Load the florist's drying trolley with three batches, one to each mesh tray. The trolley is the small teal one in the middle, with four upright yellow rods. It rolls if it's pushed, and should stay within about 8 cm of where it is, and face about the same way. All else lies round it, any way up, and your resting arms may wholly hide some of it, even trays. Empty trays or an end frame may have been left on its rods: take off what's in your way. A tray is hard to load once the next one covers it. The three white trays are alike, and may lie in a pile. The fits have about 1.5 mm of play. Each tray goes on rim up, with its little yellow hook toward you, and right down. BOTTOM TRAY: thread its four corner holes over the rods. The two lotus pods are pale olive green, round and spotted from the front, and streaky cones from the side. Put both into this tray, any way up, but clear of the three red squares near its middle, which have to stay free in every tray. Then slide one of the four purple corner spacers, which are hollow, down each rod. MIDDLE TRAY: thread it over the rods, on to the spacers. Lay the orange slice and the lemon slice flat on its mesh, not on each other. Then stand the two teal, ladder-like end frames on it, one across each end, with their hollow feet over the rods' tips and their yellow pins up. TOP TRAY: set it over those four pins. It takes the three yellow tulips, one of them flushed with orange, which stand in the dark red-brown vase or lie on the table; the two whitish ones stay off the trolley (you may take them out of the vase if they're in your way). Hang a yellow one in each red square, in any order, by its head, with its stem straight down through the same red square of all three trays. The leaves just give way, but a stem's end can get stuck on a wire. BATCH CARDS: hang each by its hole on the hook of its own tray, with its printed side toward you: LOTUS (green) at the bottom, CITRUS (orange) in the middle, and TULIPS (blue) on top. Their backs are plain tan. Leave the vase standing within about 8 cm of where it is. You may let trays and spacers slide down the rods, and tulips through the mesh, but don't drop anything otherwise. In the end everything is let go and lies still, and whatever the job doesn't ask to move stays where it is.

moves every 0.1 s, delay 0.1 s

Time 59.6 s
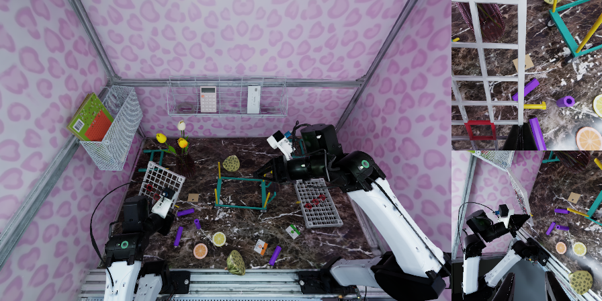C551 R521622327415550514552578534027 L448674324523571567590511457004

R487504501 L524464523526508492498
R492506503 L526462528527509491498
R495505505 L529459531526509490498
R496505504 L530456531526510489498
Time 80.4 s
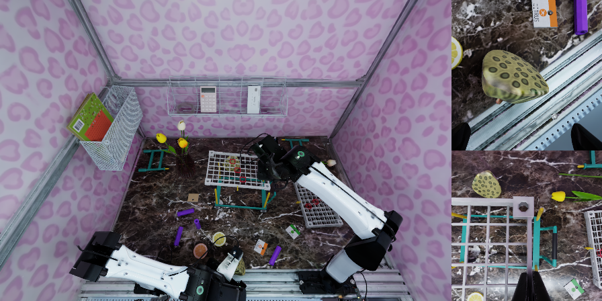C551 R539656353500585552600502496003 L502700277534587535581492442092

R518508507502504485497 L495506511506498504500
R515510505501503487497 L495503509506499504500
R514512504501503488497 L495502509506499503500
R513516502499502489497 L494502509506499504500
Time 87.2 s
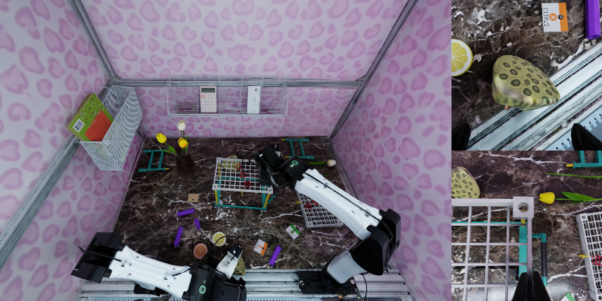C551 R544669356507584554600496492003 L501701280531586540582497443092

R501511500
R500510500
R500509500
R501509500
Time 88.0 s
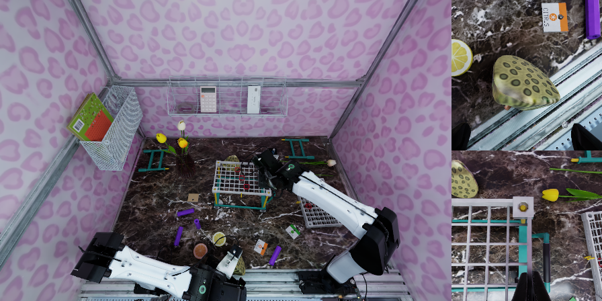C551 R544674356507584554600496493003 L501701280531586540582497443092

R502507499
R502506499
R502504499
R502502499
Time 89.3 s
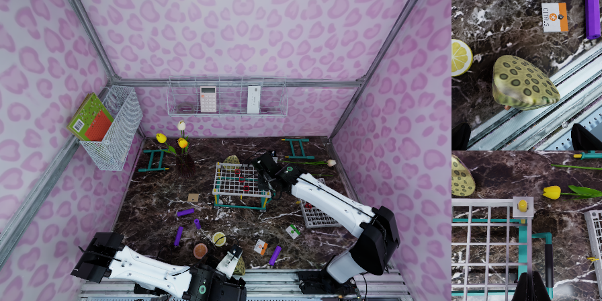C551 R544678356507584554600496493003 L501701280531586540582497443092

R502497499
R502499499
hold
hold
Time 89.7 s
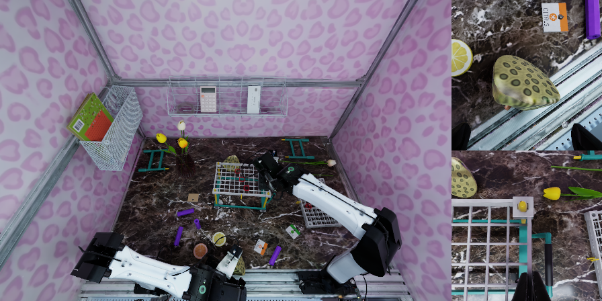C551 R544677356506584554600497493003 L501701280531586540582497443092

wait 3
R501501499500500499520 L504503500500501499500
R501501499500500499520 L509506501499501498500
R501501500500500499515 L513511503499501497500
L517515503499502497500
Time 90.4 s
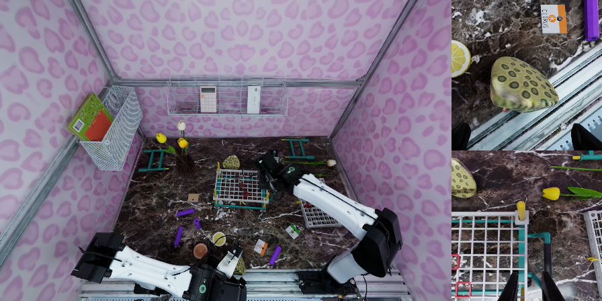C551 R544676356506584555600498492021 L502702281532586539582495443092

R500499495499500499500 L517519504499502498500
R501495490498500498500 L517519504499502497500
R501488484496498498500 L516519505499502497500
R500479480496496499500 L515519505499502498500
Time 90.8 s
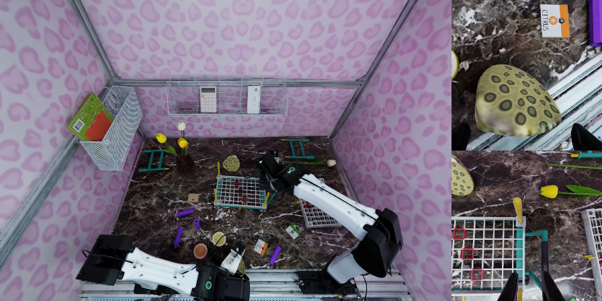C551 R545677355508585553600496492021 L505708283533586539583494444092

R504471482496490502500 L513518504
R509468486495485504500 L511516504
R520473489494482506500 L509514503499502500500
R528477494494481506500 L507511502
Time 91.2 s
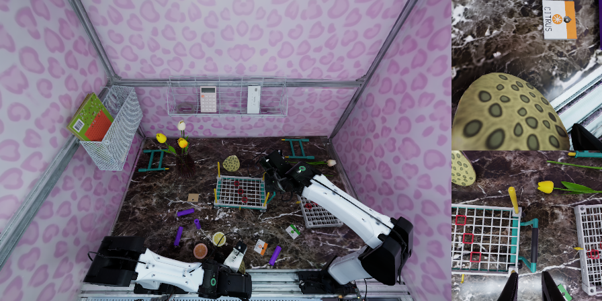C551 R549669350504586551600496499021 L507713285533586539583493444092

R521485494494482505500 L506509501
R519488491496481506500 L504507500
R519489490497479506500 L502508501500502501500
R517490490499481506500 L501507500
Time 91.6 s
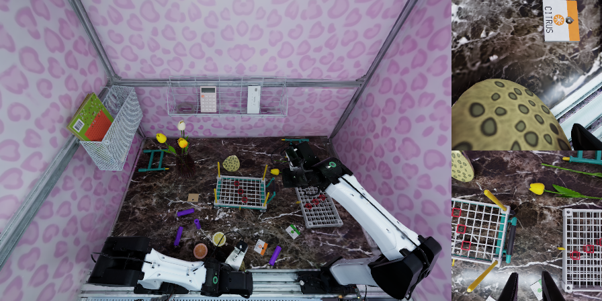C551 R561663350494587548600501509021 L508715286534586538583492444092

R519487487502480506500 L501506500
R518487485504478507500 L501505499
R512489487503480506500 L501504499
R513485486507479506500 L500505499
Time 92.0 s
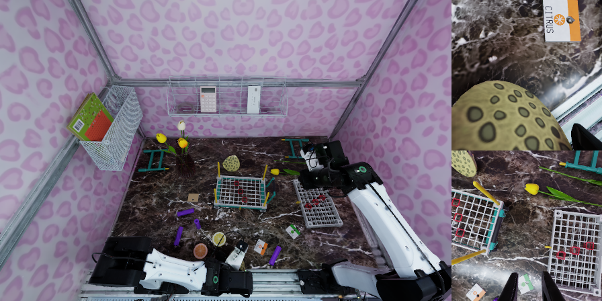C551 R573658347486585550598505520021 L508716286534586539583493444092

R510483484510477505500 L500505499
R507487486509480505500 L500504499
R507483484512481503500 L500502499500501501467
R507482484514481503500 L500500500500500501467
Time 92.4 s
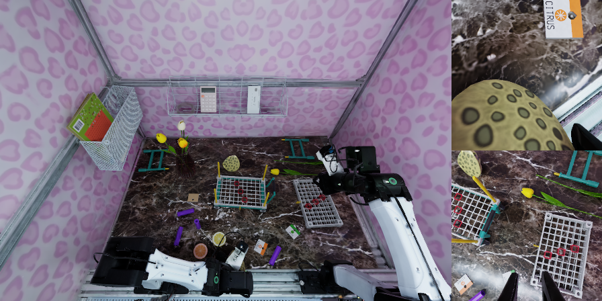C551 R582653342478580556595504531021 L508717286533586538582494443084

R511483484513487502500 L500500500500500501482
R510484486513491501500 L500500500500500500488
R499490492508491502500 L500499500500500500488
R492496498504491503500 L500499500500500500488
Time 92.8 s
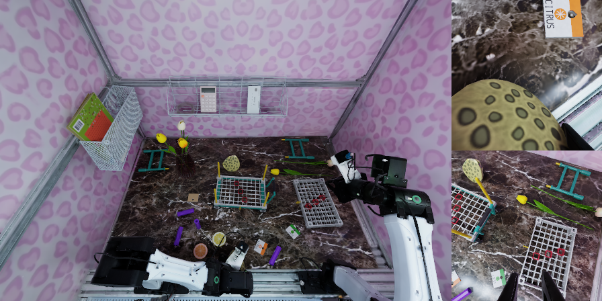C551 R589648337477572565593498536021 L508717286533586538582494443072

R489499503501492504500
R490500504500493504500
R491501504500494504500
R491500504500495504500
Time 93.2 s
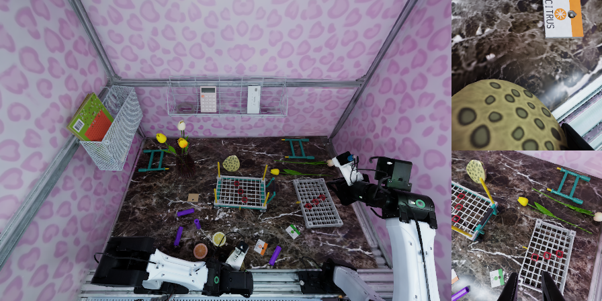C551 R589647336475571566592497539021 L508717286533586538582494443072

R493499503500496504500 L497495500500500502490
R495499502501497502500 L493492500500500504490
R497499501 L493483500500500504490
R499498501 L494477500500500503490
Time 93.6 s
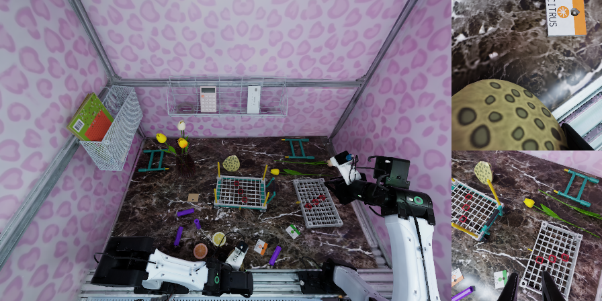C551 R587647337470570564591500542021 L507716286530587538582496443072

L497474500
L501477500
L501482500500500499490
L504485499
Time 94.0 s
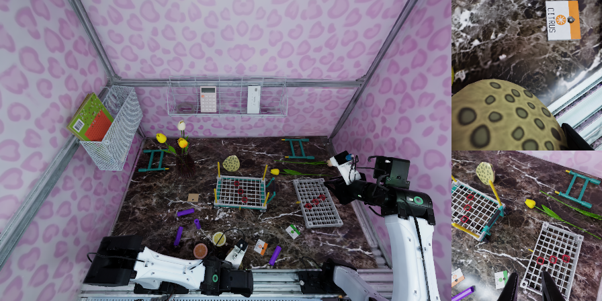C551 R587647337470570564590500543021 L506711286529588538582498443072

L505485499500500497490
L507484499500500495490
L508483499500500495490
L509483499500500494490
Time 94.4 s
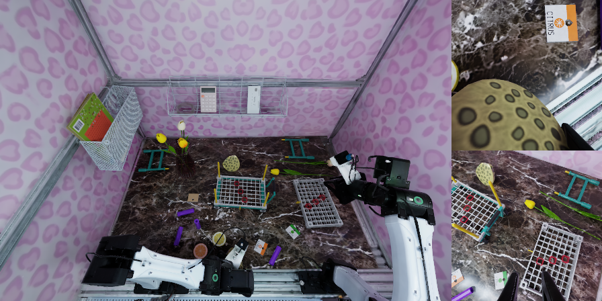C551 R587647337470570565590500543021 L506708286529588538582498443072

L509485499500500495490
L507489499500500496490
L506490499500500497490
L505491499500500497490
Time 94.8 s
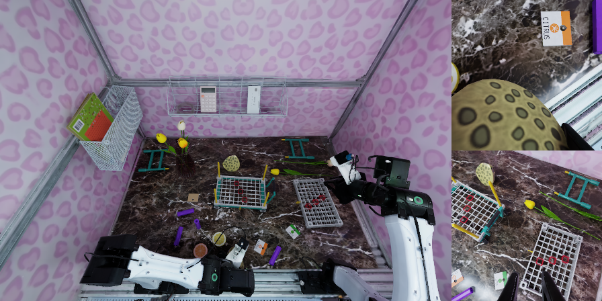C551 R587647337470570565590499543021 L507707286530588538582497443071

L506491499500500496490
L506492499500500496490
L506492499500499496490
L505494500
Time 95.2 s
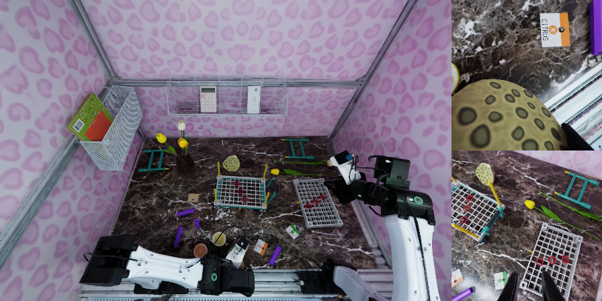C551 R587647337470570565590499543021 L507706286531587538582496443071

L502497500
hold
hold
hold
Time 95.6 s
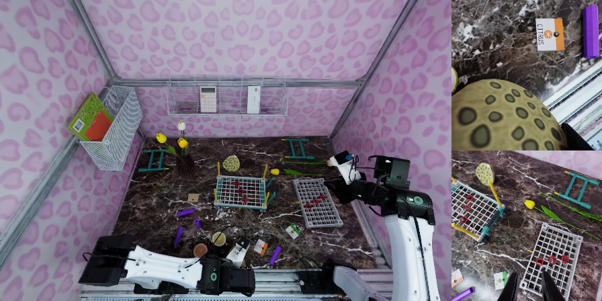C551 R587647337470570565590499543021 L508704286532587538582494443071

hold
hold
L497495501501495502490
L494489501501490504490
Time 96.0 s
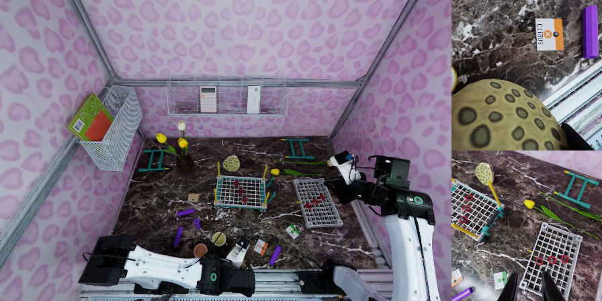C551 R587647337470570565590499543021 L508704286532587538583494444071

L497479505501484504490
L499475510501480505490
L502477520501477506490
L504478528500476507490
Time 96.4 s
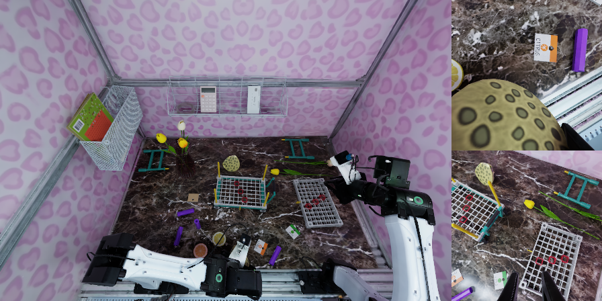C551 R587647337470570565590499543021 L511696286529586541589492455071

L503482537500475507490
L502483540501475507490
L497491530501481507490
L496492530501482507490
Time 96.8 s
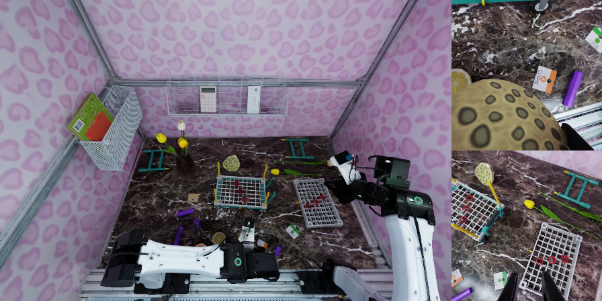C551 R587647337470570565590499543021 L517687296518587547597491479071

L495492533500481507490
L496493531500483506490
L495492534500482506490
L493493534500481507490
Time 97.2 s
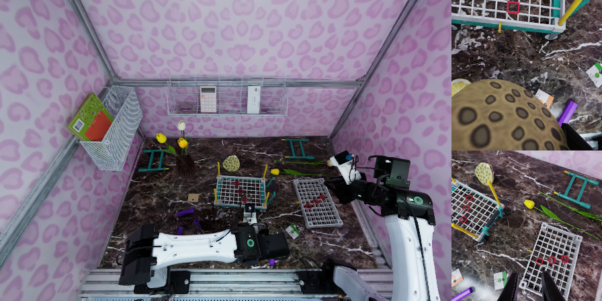C551 R587647337470570565590499543021 L519683306509587549600491497071

L493495529500483507490
L490496533500482507490
L486497535500481507490
L488497531500484507490
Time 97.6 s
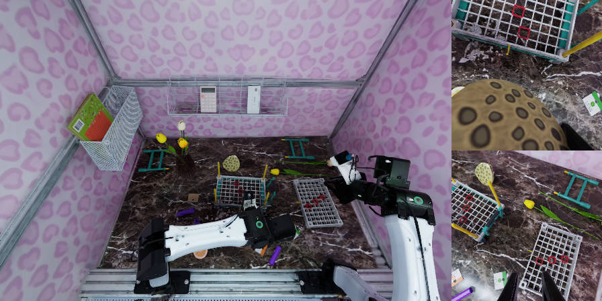C551 R587647337470570565590499543021 L521679315500587550598491515071

L485498534500482507490
L483498535499481508490
L484500530499484507490
L480501533499482507490
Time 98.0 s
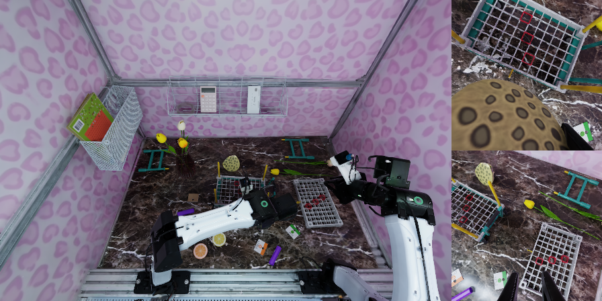C551 R587647337470570565590499543021 L520675327491586550594490534071

L476502533499481508490
L480502529499484507490
L477504532499482507490
L474505532499482507490
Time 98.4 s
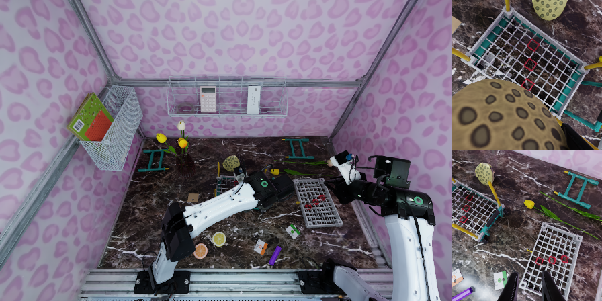C551 R587647337470570565590499543021 L517673338483586548586489550071

L478505529499484506490
L474512530499483505490
L474518530499482504490
L478518525499485504490
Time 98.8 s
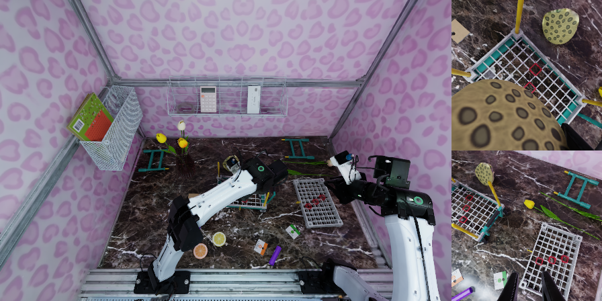C551 R587647337470570565590499543021 L512673348475585546576487564071

L478526525499486504490
L478532522499487504490
L483530516498491504490
L486536511497493505490
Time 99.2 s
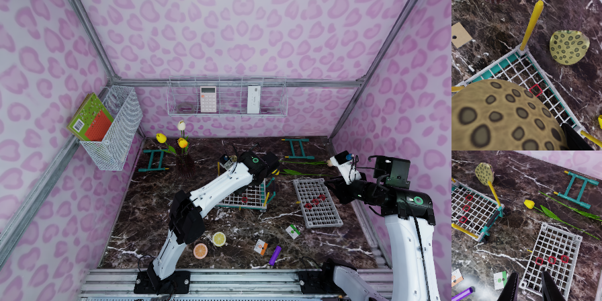C551 R587647337470570565590499543021 L507677356470585543565485574071

L489539506497496505490
L490538503497497506490
L491534502497498505490
L492527503498498504490
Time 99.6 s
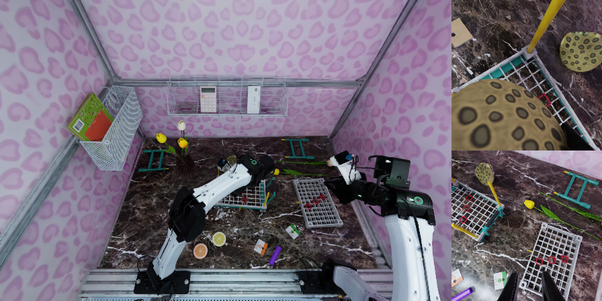C551 R587647337470570565590499543021 L505685358467585541562487577071

L491526501497499505490
L491523500497499505490
L491519500497499505490
L490518499496499506490
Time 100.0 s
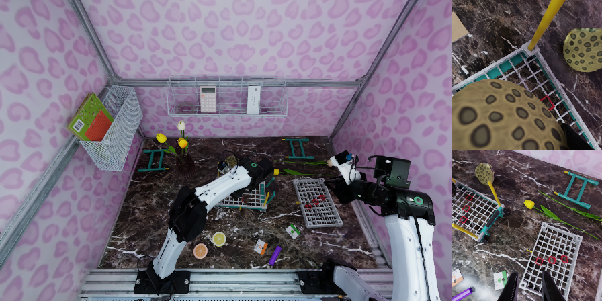C551 R587647337470570565590499543021 L505690358467585541562487578071

L488519498496499506490
L487521496495499507490
L486523495495499508490
L488518497495499507490
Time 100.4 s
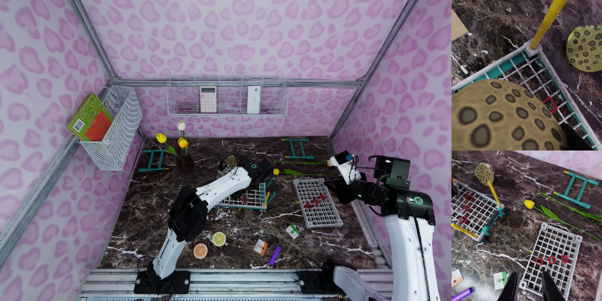C551 R587647337470570565590499543021 L505692358466585541562487578071

L489516497496499506490
L489514498496500506490
L489514498496500506490
L489513498496500506490
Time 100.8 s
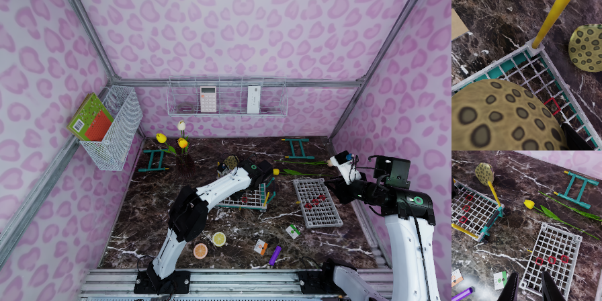C551 R587647337470570565590499543021 L504693358466585540562488578071

L489512498496499506490
L490511498496500506490
L493509497496500505490
L495505496497500503490
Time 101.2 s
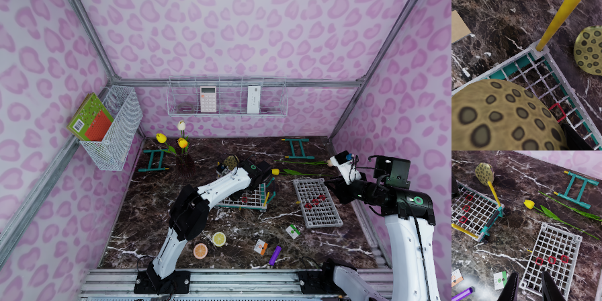C551 R587647337470570565590499543021 L503695358463585539561491579071

L497501497
L499499498
L499499499
hold
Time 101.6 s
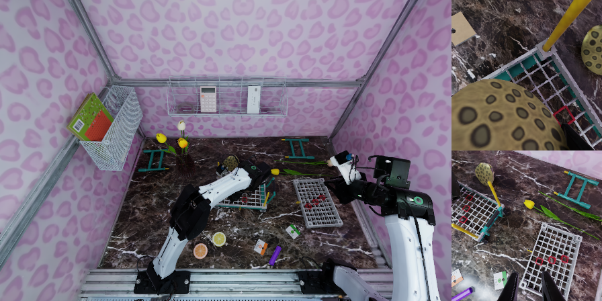C551 R587647337470570565590499543021 L502696357461584537561494579071

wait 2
L501501501
L501503501
L501505502501501499490
L502508502
L503508503
L504506505503500497490
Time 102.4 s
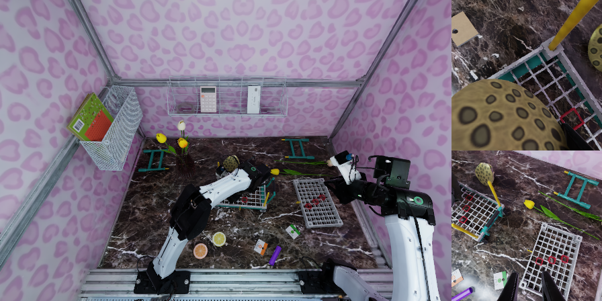C551 R587647337470570565590499543021 L501699357460584536562496578071

L504506505503500498490
L503506505502500498490
L503505505
L502505504
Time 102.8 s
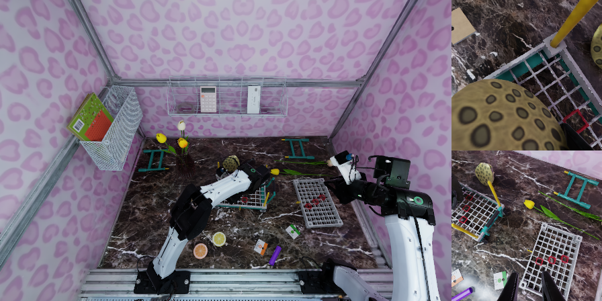C551 R587647337470570565590499543021 L501701357460584536562496578071

L502504503502500499521
L503501503502500498521
L504500504502500498515
L504500503
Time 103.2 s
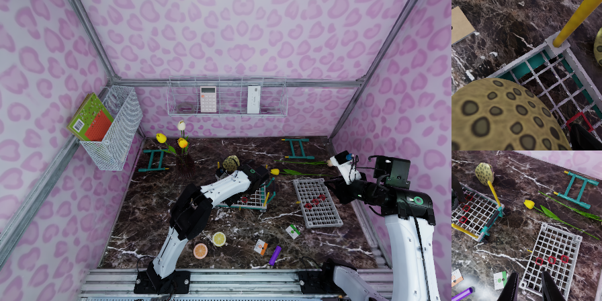C551 R587647337470570565590499543021 L500702357460584536562496578090

L504499503
L504499503
L503499503
L502499502
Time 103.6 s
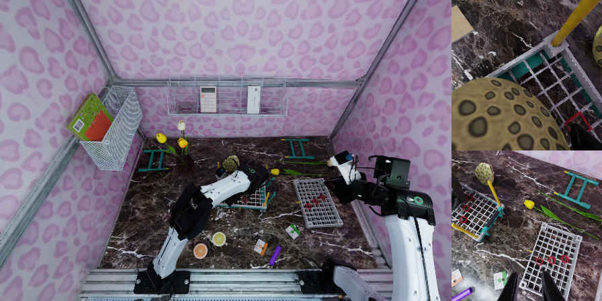C551 R587647337470570565590499543021 L501702357461584537562495578090

L502499502
hold
hold
hold
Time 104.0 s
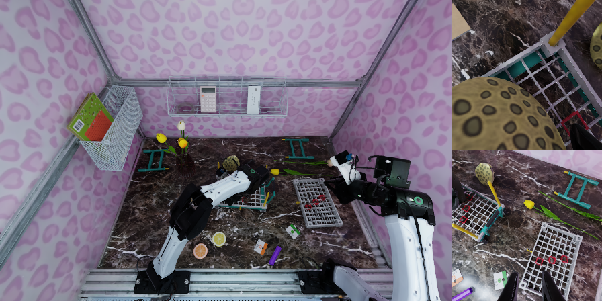C551 R587647337470570565590499543021 L501702358461584537562494578090

R500501500 L501495497499499501500
R500501500 L502491493
R500501500 L503483487498499502500
R500501501 L503478482497498504500
R500502501 L509470478498499503500
R501501501 L512466477499500502500
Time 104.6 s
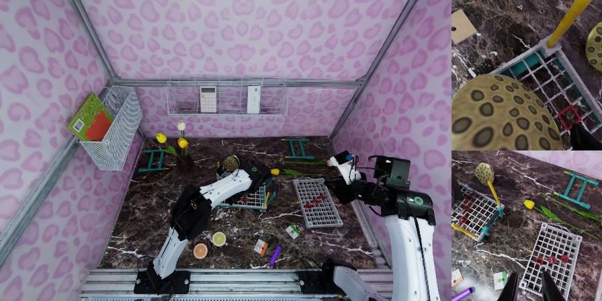C551 R587647337470570565590499543021 L502697356461584537562494578090

L508469473500502503481
L504471471501504503481
R495501511498500500510 L495476465501506503469
R490500520496499499510 L488473461503508501479
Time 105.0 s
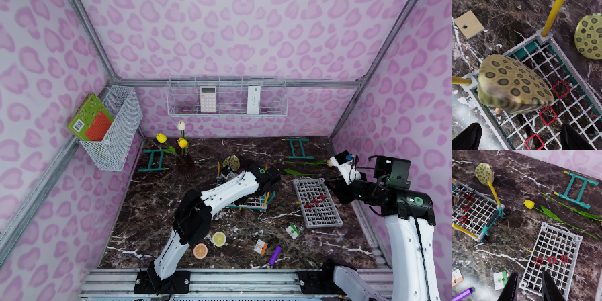C551 R587647337470570565590499543023 L507689349461583539565495575067

R483499531495498498520 L480478460504508501483
R479497536496499497515 L481485465504508499493
R483499532497500497508 L486493475504506499500
R480498528499500497517 L486501478503506499500
